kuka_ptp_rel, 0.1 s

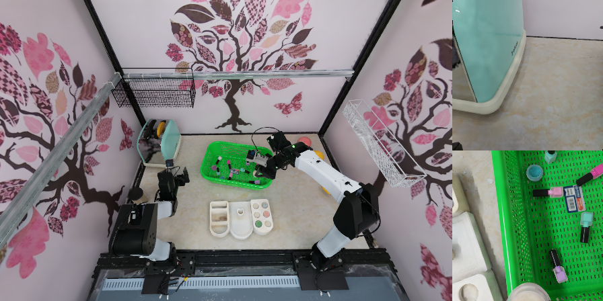R joints 26 96 85 -56 -22 -41, 326 -78 185, 17 49 -86, 95 -32 1, 27. L joints 0 86 22 44 -4 -1, 392 323 118, 94 9 -32, 10 -100 0, 94. Camera -132 65 887, 64 0 -76, -1 -100 -1

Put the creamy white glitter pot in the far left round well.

R: PTP_REL {A1 2.35, A2 -3.75, A3 -6.73, A4 3.71, A5 0.84, A6 2.08}
R: GRIP(19.8)
